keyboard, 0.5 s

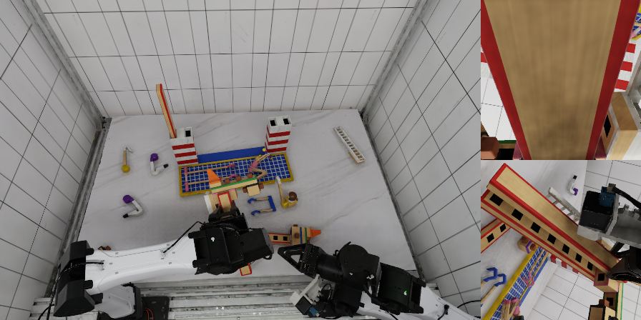R 117 728 197, -84 38 39, -43 -90 -5, 53. L -36 704 311, -4 48 88, -97 20 -16, 31. Camera 933, 0 83 55, 100 0 0

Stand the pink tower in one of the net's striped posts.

R> w1 k3 e1 L> d4 f4 w2 e1 j1 x31
